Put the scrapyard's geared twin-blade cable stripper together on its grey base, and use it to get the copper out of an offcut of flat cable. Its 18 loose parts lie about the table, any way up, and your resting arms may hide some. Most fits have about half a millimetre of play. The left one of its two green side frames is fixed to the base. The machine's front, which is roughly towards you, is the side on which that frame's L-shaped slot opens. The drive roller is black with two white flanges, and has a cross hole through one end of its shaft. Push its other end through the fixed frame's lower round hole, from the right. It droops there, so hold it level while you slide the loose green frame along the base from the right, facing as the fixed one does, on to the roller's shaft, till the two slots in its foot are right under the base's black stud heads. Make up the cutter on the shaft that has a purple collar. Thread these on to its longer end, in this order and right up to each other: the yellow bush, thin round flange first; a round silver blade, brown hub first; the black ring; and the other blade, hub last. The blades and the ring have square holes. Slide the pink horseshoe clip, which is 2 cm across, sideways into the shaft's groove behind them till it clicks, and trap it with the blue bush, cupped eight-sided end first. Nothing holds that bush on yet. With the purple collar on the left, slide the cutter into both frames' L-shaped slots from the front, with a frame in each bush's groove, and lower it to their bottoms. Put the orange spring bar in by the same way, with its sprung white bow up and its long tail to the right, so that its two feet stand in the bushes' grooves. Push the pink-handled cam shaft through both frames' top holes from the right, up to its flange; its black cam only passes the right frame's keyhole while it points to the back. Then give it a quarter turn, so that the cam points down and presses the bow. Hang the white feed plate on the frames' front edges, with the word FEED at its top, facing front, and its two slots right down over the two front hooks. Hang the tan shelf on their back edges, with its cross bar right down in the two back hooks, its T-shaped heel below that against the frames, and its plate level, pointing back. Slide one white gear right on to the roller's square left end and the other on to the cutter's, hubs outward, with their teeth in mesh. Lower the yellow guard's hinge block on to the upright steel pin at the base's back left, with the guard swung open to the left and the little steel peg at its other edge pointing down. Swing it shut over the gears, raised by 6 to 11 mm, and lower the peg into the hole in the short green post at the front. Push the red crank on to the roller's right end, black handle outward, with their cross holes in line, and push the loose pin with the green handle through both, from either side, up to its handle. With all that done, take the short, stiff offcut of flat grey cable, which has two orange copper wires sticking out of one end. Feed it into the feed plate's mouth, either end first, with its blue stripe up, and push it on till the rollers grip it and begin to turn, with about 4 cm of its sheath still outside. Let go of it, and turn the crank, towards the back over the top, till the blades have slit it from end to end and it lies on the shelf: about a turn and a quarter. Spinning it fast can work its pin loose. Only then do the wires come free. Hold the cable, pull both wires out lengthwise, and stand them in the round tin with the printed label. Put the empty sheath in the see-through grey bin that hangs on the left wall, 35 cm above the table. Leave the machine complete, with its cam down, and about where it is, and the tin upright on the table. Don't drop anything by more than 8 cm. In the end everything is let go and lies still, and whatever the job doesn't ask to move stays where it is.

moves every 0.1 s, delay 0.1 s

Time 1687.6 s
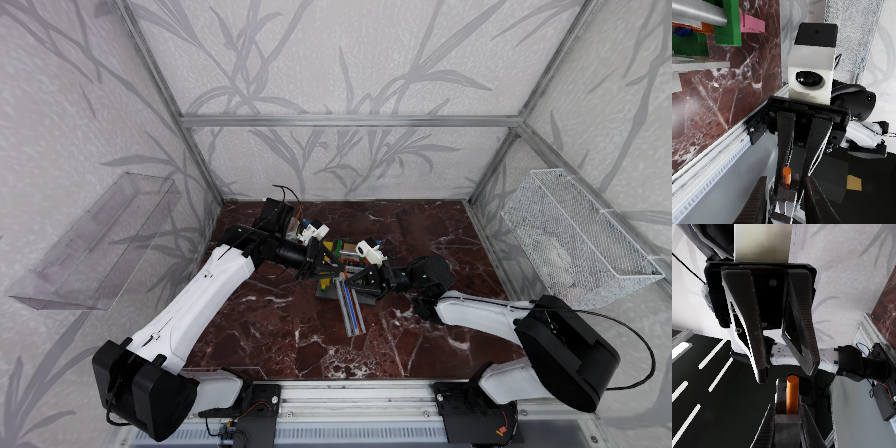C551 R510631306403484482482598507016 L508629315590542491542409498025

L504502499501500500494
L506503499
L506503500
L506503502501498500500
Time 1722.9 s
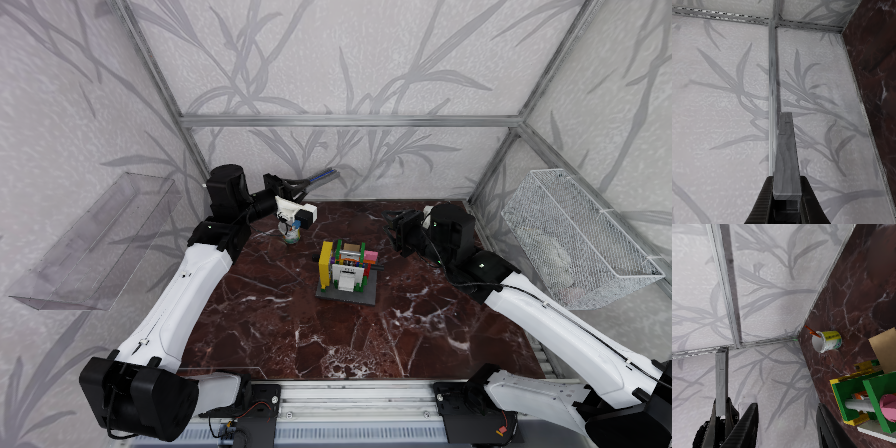C551 R538621345448535578522594472042 L484602359572514568496599483016

R524504484497496486500 L462487505492491500490
R523504482497496487500 L461487503492491499490
R521504482497496488500 L464488501493492499490
R516501487499497491500 L462487499493491499490
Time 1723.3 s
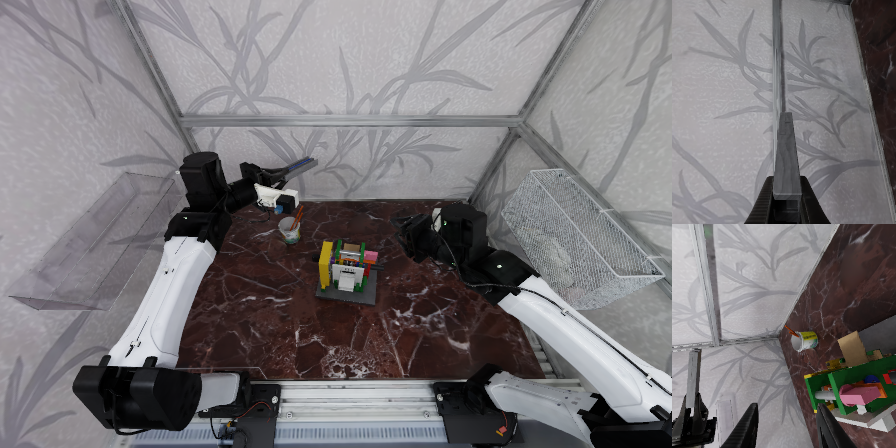C551 R544624340451546574535588468042 L470595363562516576498598480016

R511498492500498494500 L462487497493491498490
R507497496501499497500 L463488496493491498490
R506494498 L462488493493491498490
R506492499 L462488492492490498490
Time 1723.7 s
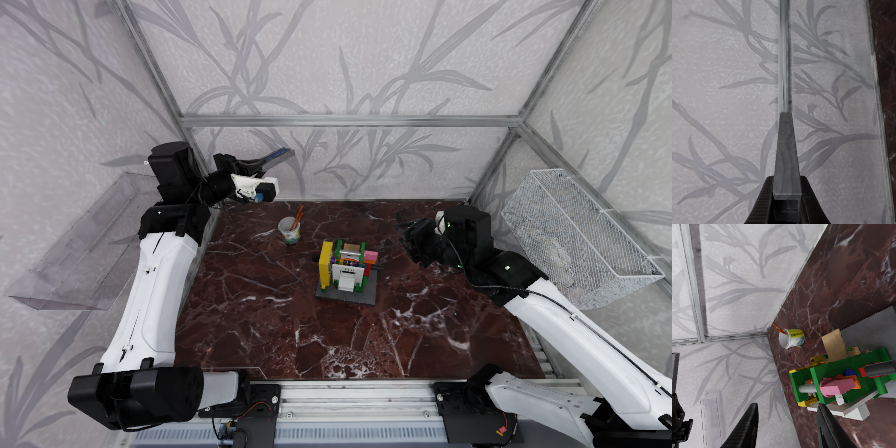C551 R545625339451549572539586467042 L457590364553518583501598479016

R506492500 L463489490492491497490
R506491500 L463490487492490497490
R506491500 L462492484492490497490
R506491500 L464494483492490496490
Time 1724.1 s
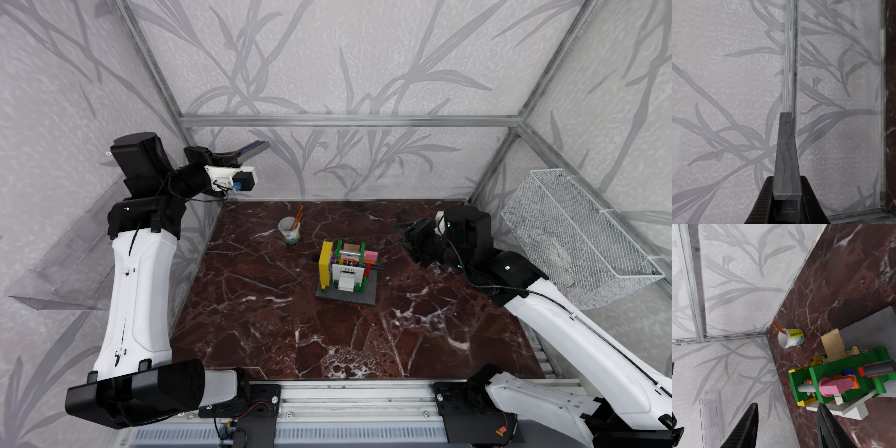C551 R545626339451549572539586467042 L443585362541520589504597476016

R506491500 L464494482493490496490
R506491500 L464496481493489496490
R505492499 L472498483493492496490
R502494499 L472498481493491496490
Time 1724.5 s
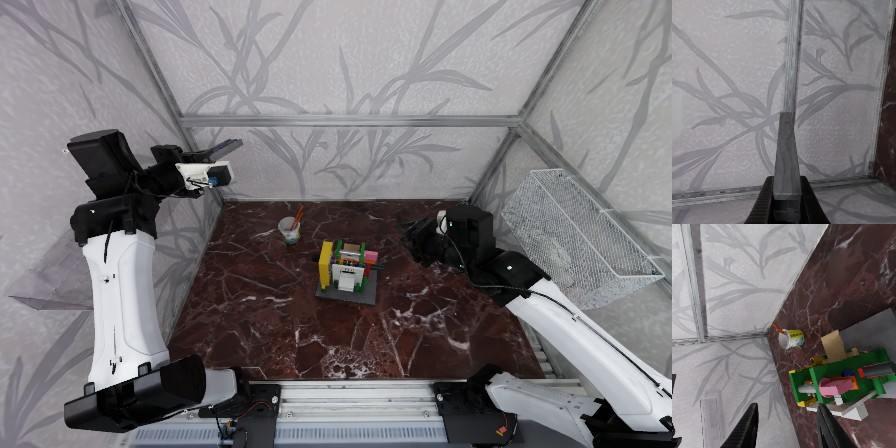C551 R546624339451548573538587469042 L432582359531522593508596475016

R501497500 L469499480494490495490
L474500482494492496490
L473499478495491495490
L473497475495490495490
